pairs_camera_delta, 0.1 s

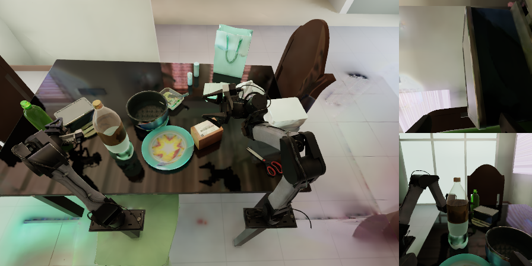R 24 -101 777, -99 -11 -12, 1 -81 58, 92. L -641 -38 980, -4 -75 66, -2 66 75, 69. Camera 897, 2 -57 -82

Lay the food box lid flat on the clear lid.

R: position x=+0 y=+0 z=+0 rotation rx=-0.1 ry=+0.0 rz=+0.0 grip=-1 | L: position x=-4 y=+1 z=+1 rotation rx=-0.2 ry=+0.3 rz=-1.4 grip=+1
